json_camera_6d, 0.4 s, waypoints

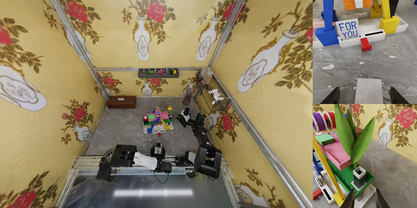R 195 116 817, -75 -31 59, 63 -63 46, 30. L 17 368 798, 9 -37 93, 99 9 -6, 69. Camera 893, -1 -65 -76
{"right": {"position": [0.195, 0.116, 0.817], "rotation": [-0.225, -0.712, -0.665, 0.628, -0.628, 0.460], "gripper": 0.030}, "left": {"position": [0.017, 0.368, 0.798], "rotation": [0.062, -0.925, -0.374, 0.994, 0.089, -0.057], "gripper": 0.069}}

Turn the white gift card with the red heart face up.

{"right": {"position": [0.195, 0.116, 0.817], "rotation": [-0.225, -0.712, -0.665, 0.628, -0.628, 0.460], "gripper": 0.030}, "left": {"position": [0.019, 0.385, 0.780], "rotation": [0.078, -0.955, -0.286, 0.986, 0.117, -0.119], "gripper": 0.070}}
